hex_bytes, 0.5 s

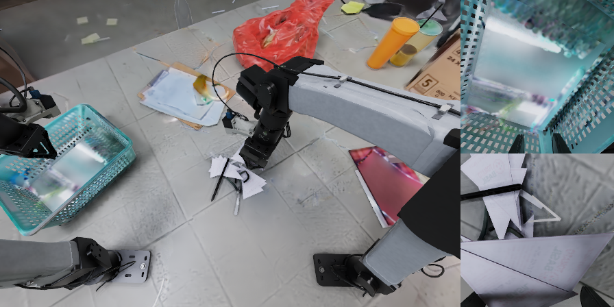R 75 469 215, -11 99 -13, 51 17 84, 78. L -446 414 195, 1 100 -1, 99 -1 -16, 25. Camera 558, 0 90 43, 100 0 0

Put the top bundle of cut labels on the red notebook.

4A78F47B37BA7CD86831A82AB6A7F87EE84986DB8A
